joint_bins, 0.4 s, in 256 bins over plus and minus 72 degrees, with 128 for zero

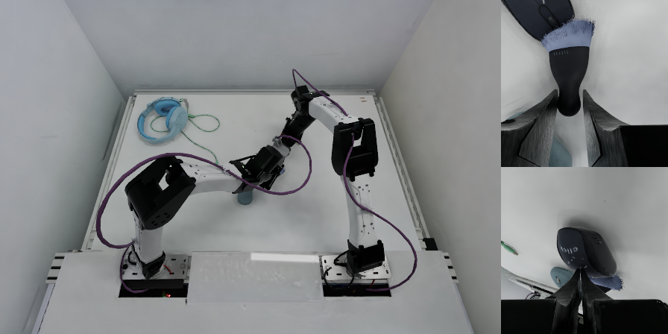R joints 13 140 116 -61 -26 39, 423 -96 46, -4 44 -90, -40 -83 -39, 0. L joints -53 112 65 0 -11 -9, 302 -53 45, 54 -42 -73, -63 -78 -2, 25. Camera -110 13 856, 49 0 -87, 0 -100 0

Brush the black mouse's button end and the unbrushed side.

128 129 129 127 128 128 0 127 131 136 120 126 126 0
